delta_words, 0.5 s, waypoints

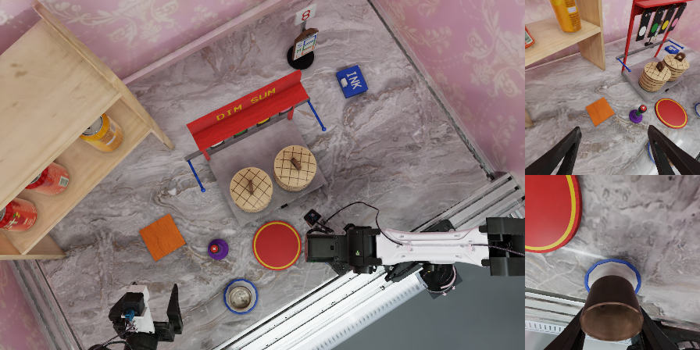R 184 1083 15, -1 100 -1, 70 1 71, 55. L -213 905 -66, 6 51 86, 100 -4 -4, 80. Camera 1144, 0 98 18, 100 0 0

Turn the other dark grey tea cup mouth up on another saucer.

R right 2 down 6 near 2 tipaway 0 close 13 L left 8 up 4 away 14 tipaway 2 ccw 5 tipleft 2 open 1
